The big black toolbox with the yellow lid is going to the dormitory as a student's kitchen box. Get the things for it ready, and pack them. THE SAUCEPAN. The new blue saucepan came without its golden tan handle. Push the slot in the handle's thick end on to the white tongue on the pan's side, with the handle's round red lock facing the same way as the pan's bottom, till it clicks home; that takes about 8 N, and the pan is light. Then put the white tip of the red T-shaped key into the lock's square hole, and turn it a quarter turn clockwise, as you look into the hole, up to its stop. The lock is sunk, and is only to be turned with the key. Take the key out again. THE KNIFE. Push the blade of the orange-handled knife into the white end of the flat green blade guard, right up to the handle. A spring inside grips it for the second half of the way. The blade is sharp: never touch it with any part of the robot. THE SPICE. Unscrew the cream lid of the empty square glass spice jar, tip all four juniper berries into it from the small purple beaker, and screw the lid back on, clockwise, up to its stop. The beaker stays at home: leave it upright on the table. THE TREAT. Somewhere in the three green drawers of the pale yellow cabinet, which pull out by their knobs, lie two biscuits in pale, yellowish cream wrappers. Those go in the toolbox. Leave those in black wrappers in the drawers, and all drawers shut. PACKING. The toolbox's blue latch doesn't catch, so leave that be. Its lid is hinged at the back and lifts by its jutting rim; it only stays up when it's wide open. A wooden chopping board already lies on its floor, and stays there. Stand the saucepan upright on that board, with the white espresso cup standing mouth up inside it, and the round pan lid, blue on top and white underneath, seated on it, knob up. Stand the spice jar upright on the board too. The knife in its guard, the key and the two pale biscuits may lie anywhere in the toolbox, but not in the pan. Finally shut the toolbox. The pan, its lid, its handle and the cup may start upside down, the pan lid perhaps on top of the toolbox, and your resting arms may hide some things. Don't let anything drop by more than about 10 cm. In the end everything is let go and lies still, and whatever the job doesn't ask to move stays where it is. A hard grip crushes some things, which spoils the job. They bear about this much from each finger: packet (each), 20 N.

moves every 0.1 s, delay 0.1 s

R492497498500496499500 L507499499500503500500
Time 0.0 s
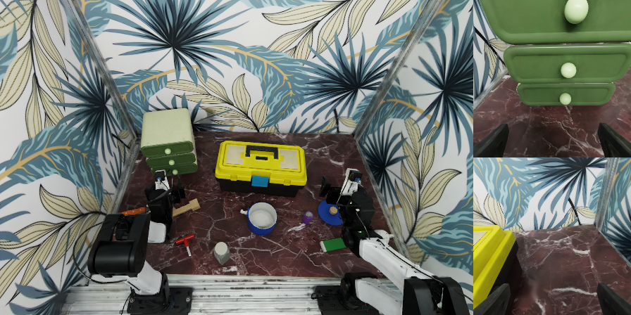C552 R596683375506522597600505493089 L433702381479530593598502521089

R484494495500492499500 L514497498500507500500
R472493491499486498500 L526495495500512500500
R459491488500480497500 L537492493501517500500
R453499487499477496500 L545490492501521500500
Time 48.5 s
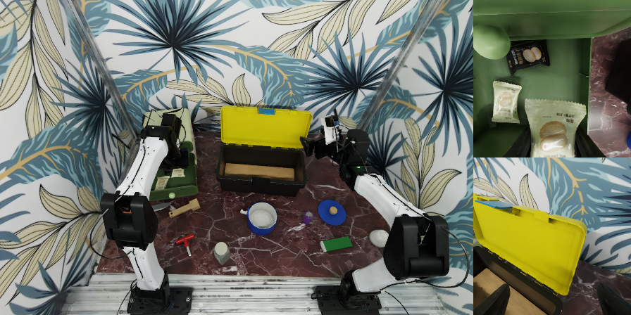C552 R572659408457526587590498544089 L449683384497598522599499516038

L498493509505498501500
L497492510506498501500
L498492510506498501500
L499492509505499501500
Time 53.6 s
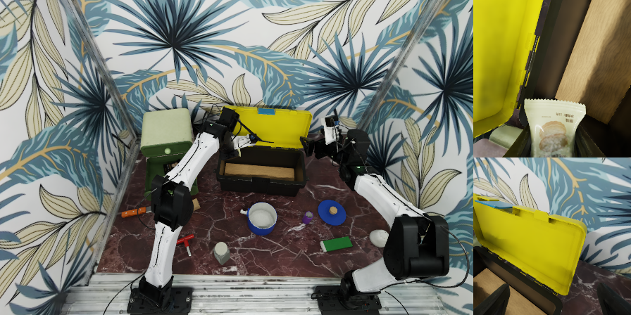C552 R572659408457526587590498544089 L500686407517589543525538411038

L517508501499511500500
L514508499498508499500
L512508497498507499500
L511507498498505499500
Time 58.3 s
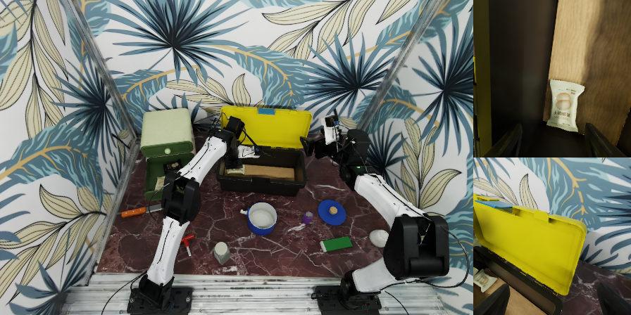C552 R572659408457526587590498544089 L505700408520592534508533406062

L476458490504479494500
L466465490503474494500
L460467494504472494500
L458470495504470494500
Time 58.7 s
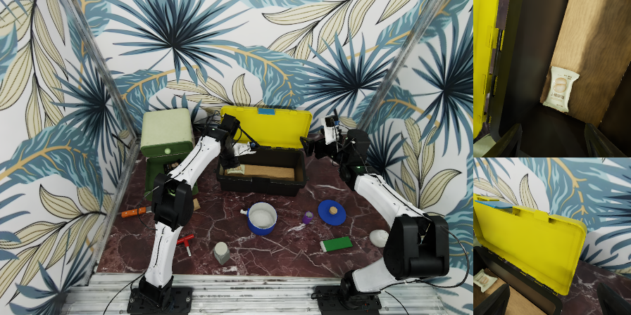C552 R572659408457526587590498544089 L499694403518592536525531408063

L458472495505469495500
L459472494505469495500
L459473493505469495500
L458473494505469495500
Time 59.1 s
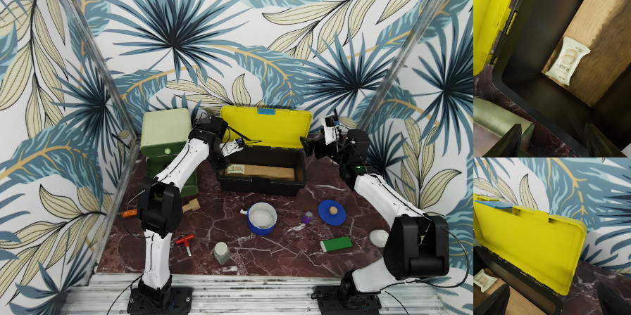C552 R572659408457526587590498544089 L486692399511592537549528417063

L457474493505469495500
L457475492505469496500
L457475491504470496500
L458475491504470496500
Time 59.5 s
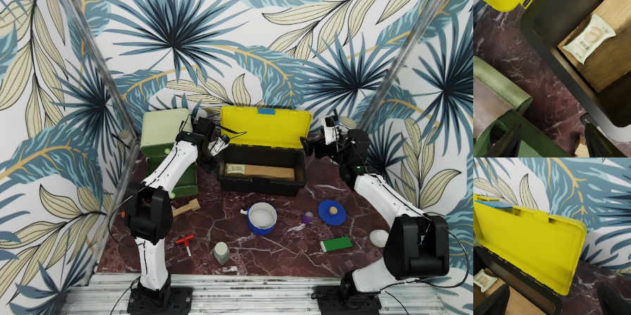C552 R572659408457526587590498544089 L474690396504592538571525434063

L457477489503470496500
L456479485502470497500
L456481483501470497500
L455481482501470498500
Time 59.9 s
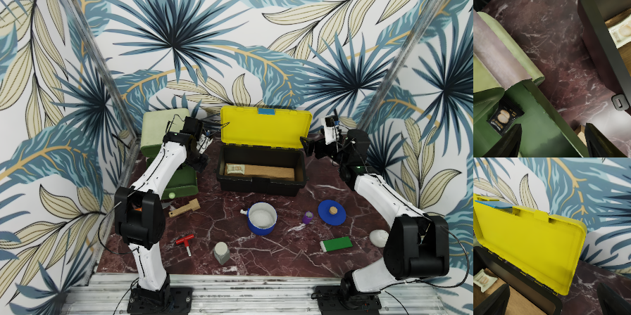C552 R572659408457526587590498544089 L462688394498592538587521455063

L455481482501469498500
L455481481501469498500
L456482481500470498500
L457482480500471498500
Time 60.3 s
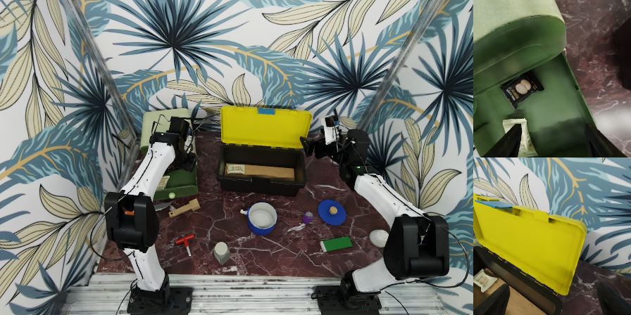C552 R572659408457526587590498544089 L450686390491593535597517480063

L460483480500472499500
L469482483501478500500
L473481484502481500500
L476481486502483501500
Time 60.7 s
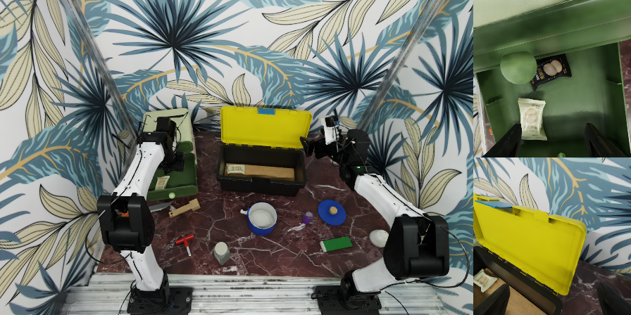C552 R572659408457526587590498544089 L440686387487595529599513502063

L477481487502485501500
L480481488502486502500
L483480490503489502500
L485479492503490502500
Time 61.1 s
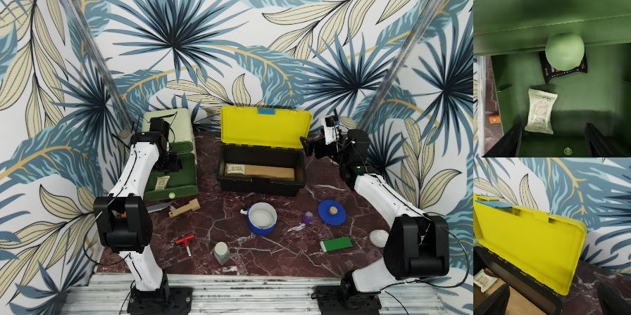C552 R572659408457526587590498544089 L435686384485596525598512514063

L484479493504490502500
L484478493504490502500
L484478493504490503500
L487478494504492503500
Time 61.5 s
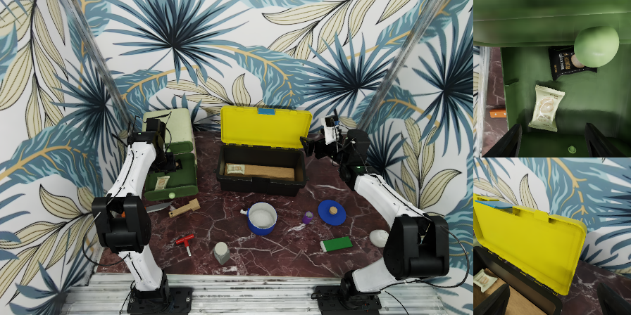C552 R572659408457526587590498544089 L432686383484596523597511520063

L490478495504494503500
L491478496505495503500
L492479496505495503500
L492479496504496504500
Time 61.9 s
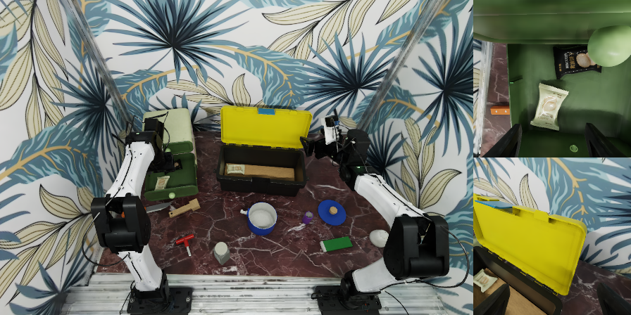C552 R572659408457526587590498544089 L431686382484596523597511523063

L492479497504496504500
L493481497504497503500
L495487498503498502500
L497496498
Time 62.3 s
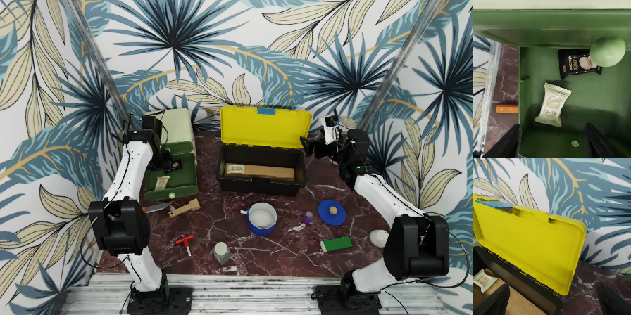C552 R572659408457526587590498544089 L429681382481595526596512526063

hold
L500503500
L500503501
L501503501
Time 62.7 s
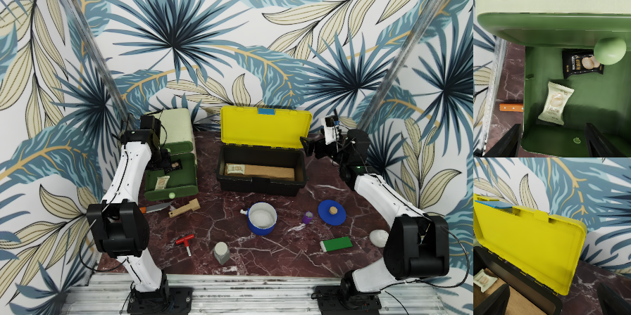C552 R572659408457526587590498544089 L429680381480594526596513527063

L501503501
L501503501
L501503501
L501503501
L500503501
L501503501
L501503501
L500503501
L500502501
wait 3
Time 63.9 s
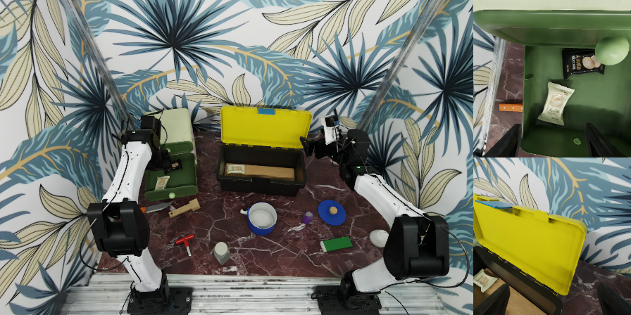C552 R572659408457526587590498544089 L429681381480595526596513527063

hold
L500506500
L499511500
L499523498
L499530497
L499533497
L499530500504500500500
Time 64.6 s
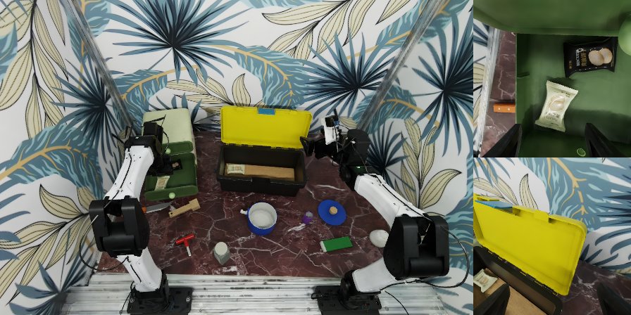C552 R572659408458526587590498544089 L429690380480596522595513527063

L500527501505500500500
L500524502506500501500
L500518504507501501500
L500514504507501501500
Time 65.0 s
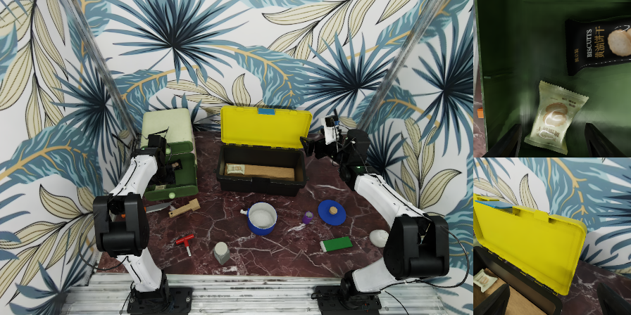C552 R572659408458526587590498544089 L429702378481596520595514527063

L500506505506501501500
L500501504506500501500
L501501501503501500500
L501501498
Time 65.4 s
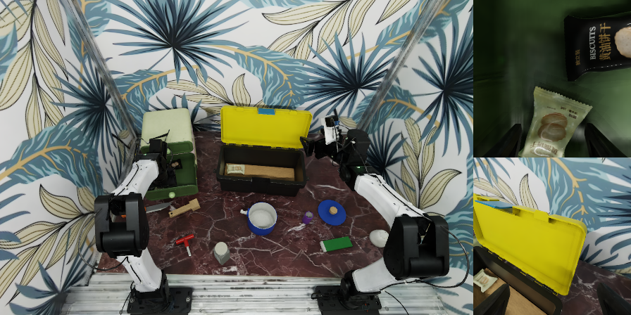C552 R572659408458526587590498544089 L428706379480595525595513527063

L499502497502501497495
L498504496502501493495
L498504496502501494495
L498503495501501496495
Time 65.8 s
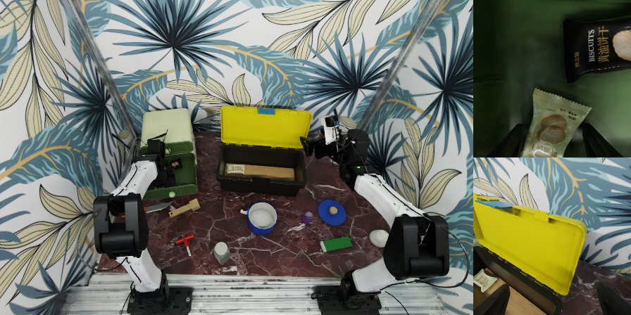C552 R572659408458526587590498544089 L428706380484595527596508528058

L501503494500501498495
L501502493499501499495
L500502492499501500495
L500502492499501500495
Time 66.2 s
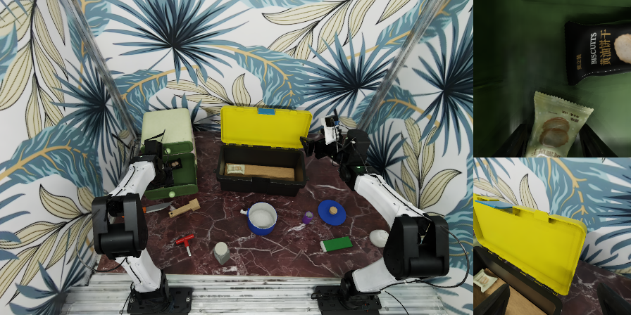C552 R572659408458526587590498544089 L428706381486595529596505528051

L499502492498501500495
L499502493498500500495
L500502495498500500495
L500502495498500501495
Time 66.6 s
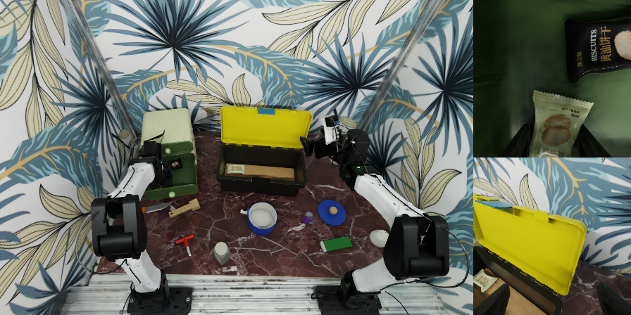C552 R572659408458526587590498544089 L428706380487595529596505527044

L500501496498500501495
L500501497498500501495
L500501498499500501495
L499501498499500501495
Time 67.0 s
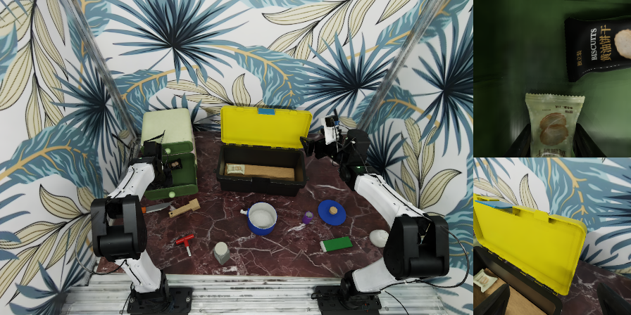C552 R572659408458526587590498544089 L428706380487595529596505527038

L500501498499500501495
L500501499499500500495
L500494499499500500495
L500488500499500500508
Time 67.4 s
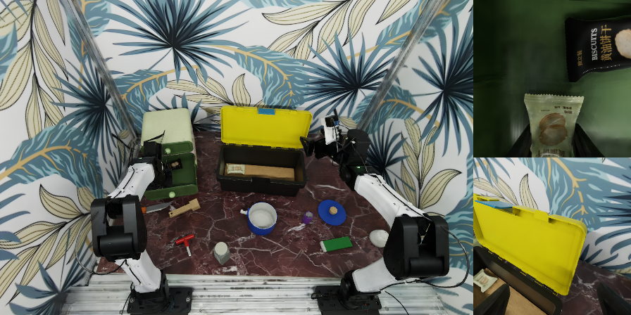C552 R572659408458526587590498544089 L428706380487595529596505527036

L500476501
L500465506
L500454511504500500500
L501449513505500500500
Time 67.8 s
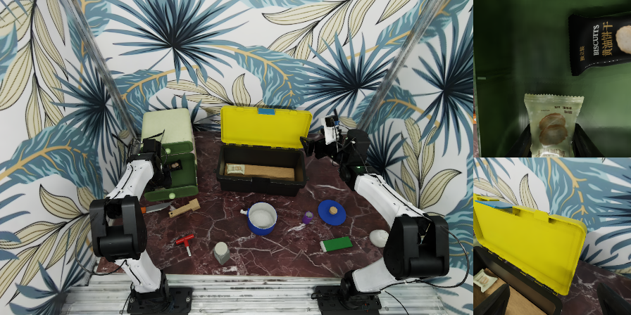C552 R572659408458526587590498544089 L428702377486596523596507527036

L502449513505500499500
L502450512505500499500
L503458510504500499500
L503467508
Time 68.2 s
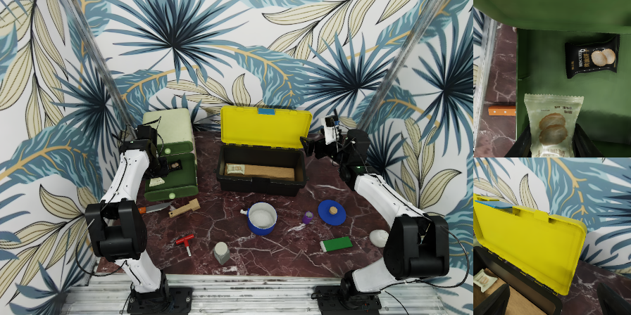C552 R572659408458526587590498544089 L427688379485596526596508527036

L504481508
L503490509
L503496510
L503495512504500498500
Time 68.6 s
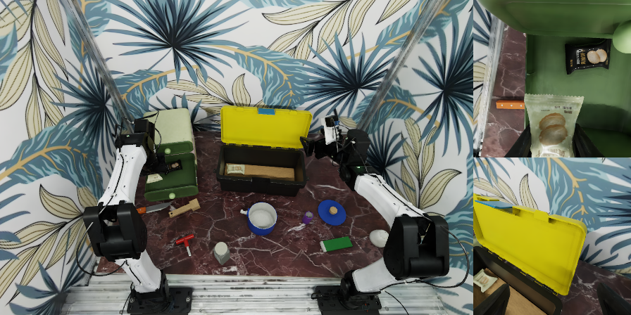C552 R572659408458526587590498544089 L427683378485596524596508527036

L503493514505500498500
L503493515506500498500
L503493514505500499500
L503496511504500499500
